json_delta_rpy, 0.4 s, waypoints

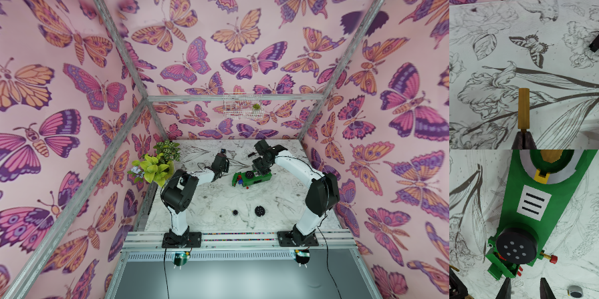R 332 -112 148, 15 22 -96, -83 -51 -24, 26. L 439 79 88, 73 -25 -63, -28 -96 6, 4. Camera -114 77 889, 65 0 -76, -1 -100 0

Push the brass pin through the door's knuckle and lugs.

{"right": {"position": {"x": -8.1, "y": 14.0, "z": 36.1}, "rotation": {"roll": 7.2, "pitch": -10.6, "yaw": 11.8}}, "left": {"position": {"x": -55.3, "y": -22.0, "z": 50.7}, "rotation": {"roll": -3.4, "pitch": -9.0, "yaw": -14.0}, "grip": 0.00}}
